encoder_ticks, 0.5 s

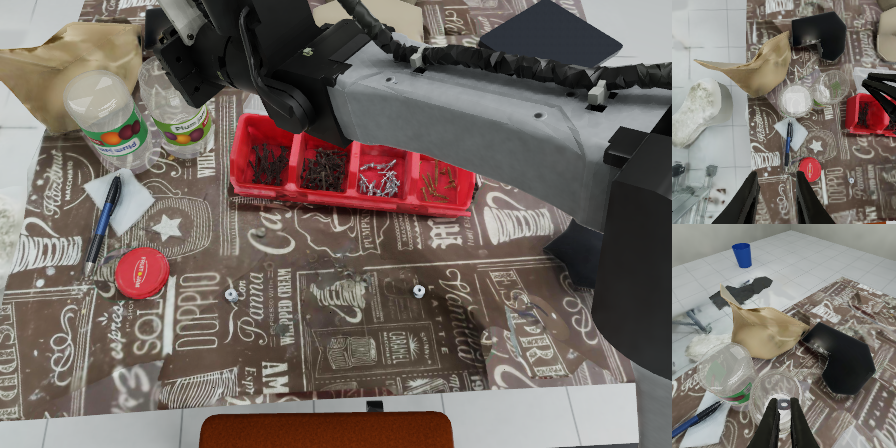R joints 45 125 100 0 -2 -2, 449 144 187, 62 66 -43, 73 -68 2, 10. L joints -3 88 101 -74 0 0, 354 290 295, 50 -3 -87, -6 -100 0, 29. Camera 54 0 559, 43 -4 -90, -5 -100 2
2557,3474,3183,2049,2028,2026,10,2012,3047,3200,1211,2046,2048,29

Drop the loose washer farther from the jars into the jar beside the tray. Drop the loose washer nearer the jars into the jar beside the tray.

2571,3574,3304,1997,2047,2045,6,2100,2959,3179,1122,2077,2106,30
